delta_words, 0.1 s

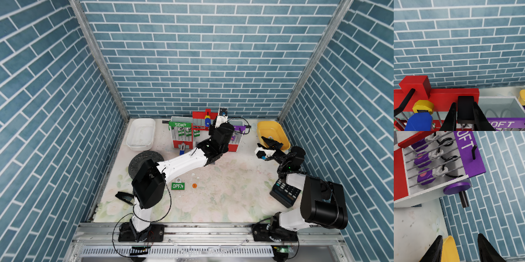R 351 702 519, -51 9 86, 25 -94 25, 43. L 114 564 555, 6 9 99, 100 1 -7, 20. Camera 893, 1 77 64, 100 -1 0

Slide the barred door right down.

R right 1 away 1 tipaway 0 open 1 L right 2 down 8 tipaway 1 tipright 1 close 20
